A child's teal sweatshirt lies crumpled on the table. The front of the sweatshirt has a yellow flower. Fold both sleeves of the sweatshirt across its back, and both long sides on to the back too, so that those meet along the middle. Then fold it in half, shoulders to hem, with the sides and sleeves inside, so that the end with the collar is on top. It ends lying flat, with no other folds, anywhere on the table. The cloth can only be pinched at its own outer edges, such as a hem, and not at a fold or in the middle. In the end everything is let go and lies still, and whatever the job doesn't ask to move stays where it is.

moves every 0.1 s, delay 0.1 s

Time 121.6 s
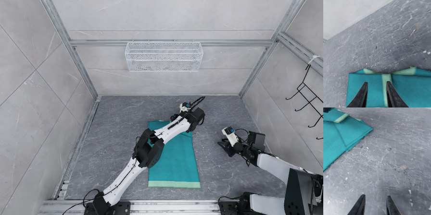C550 R583685338455563564582501557030 L517683377461561569585552502030

L502492498
L503486497
L502474495
L500466493500500498500
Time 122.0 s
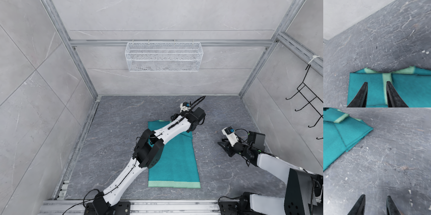C550 R583685338455563564582501557030 L518681377461561569586552502030

L485470485499502497500
L471470479499503494500
L454474472500505488500
L452475476504507480500
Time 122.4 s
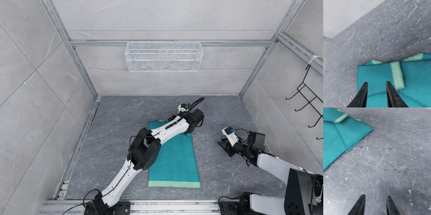C550 R583685338455563564582501557030 L511678368461564566584555497030

R496500499500501500500 L445487479505507477500
R492501499499503500500 L447497482506508476500
R483502499498508500500 L451503482505510476500
R477503498496514499500 L454503480505512476500
